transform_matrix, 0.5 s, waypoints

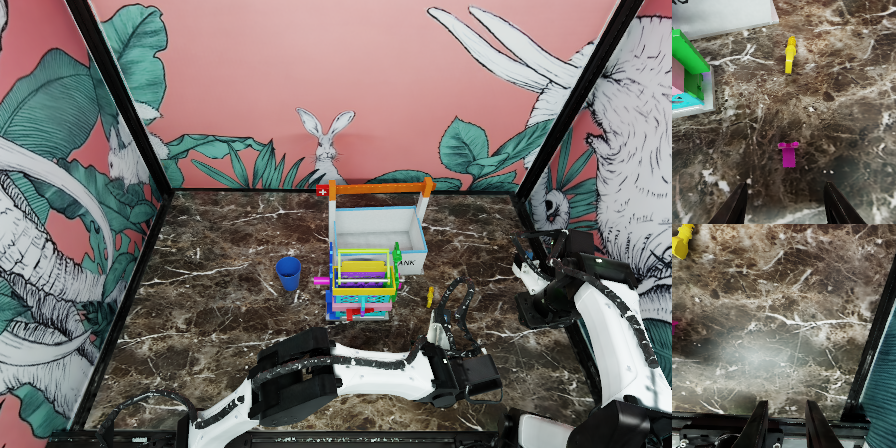R 218 -361 172, 19 -5 -98, 15 -99 8, 26. L 190 -169 73, 68 -14 -72, -19 -98 0, 52. Camera -136 48 887, 64 -1 -76, 0 -100 1
right matrix: 0.971 0.147 0.188 0.218 0.160 -0.986 -0.054 -0.361 0.177 0.083 -0.981 0.172; gripper: 0.026
left matrix: 0.710 -0.194 0.677 0.190 -0.137 -0.981 -0.137 -0.169 0.690 0.005 -0.723 0.073; gripper: 0.052

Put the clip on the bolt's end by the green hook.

right matrix: 0.944 -0.198 0.262 0.220 -0.175 -0.978 -0.109 -0.405 0.278 0.057 -0.959 0.213
left matrix: 0.704 -0.159 0.693 0.182 -0.124 -0.987 -0.100 -0.174 0.700 -0.016 -0.714 0.063; gripper: 0.053
